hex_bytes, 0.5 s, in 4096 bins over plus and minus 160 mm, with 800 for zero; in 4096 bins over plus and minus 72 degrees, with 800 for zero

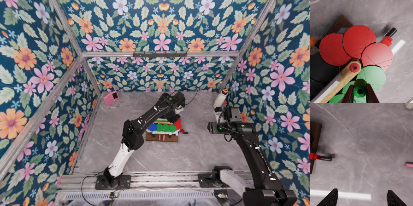R 362 688 376, -4 86 51, 100 1 5, 65. L 114 719 443, 18 98 12, 64 -2 -77, 18. Camera 883, 0 77 64, 100 0 0

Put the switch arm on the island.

8008008008008008004F77FC7EB835801800808F39
